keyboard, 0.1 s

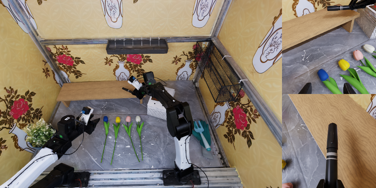R -61 709 612, -66 64 39, 52 1 86, 15. L -282 697 409, 43 42 80, 87 7 -50, 43. Camera 878, -1 76 64, 100 2 0

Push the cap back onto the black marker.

R> a7 f6 w16 e1 x15 L> d1 f3 s1
